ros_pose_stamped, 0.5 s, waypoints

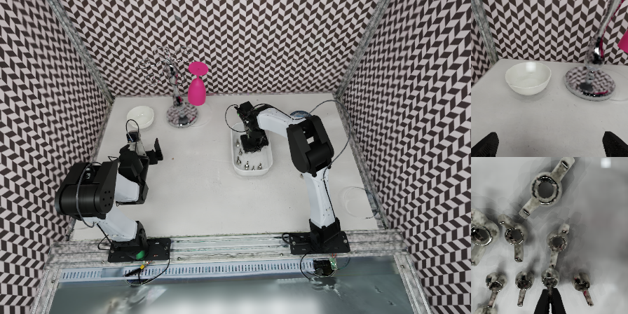R 387 -105 25, 10 2 -100, 21 -98 0, 5. L 372 317 122, 98 6 -19, 7 -100 3, 91. Camera -184 -2 891, 53 -3 -85, -4 -100 1
right_pose: {position: {x: 0.3871, y: -0.1050, z: 0.0250}, orientation: {x: -0.993, y: -0.103, z: -0.049, w: 0.007}}
right_gripper: {position: 0.0046}
left_pose: {position: {x: 0.3717, y: 0.3172, z: 0.1224}, orientation: {x: -0.771, y: -0.037, z: -0.635, w: 0.011}}
left_gripper: {position: 0.0914}

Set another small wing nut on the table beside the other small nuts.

right_pose: {position: {x: 0.3802, y: -0.1411, z: 0.1160}, orientation: {x: -0.995, y: -0.088, z: -0.048, w: 0.008}}
right_gripper: {position: 0.0000}
left_pose: {position: {x: 0.3718, y: 0.3173, z: 0.1226}, orientation: {x: -0.771, y: -0.037, z: -0.635, w: 0.011}}
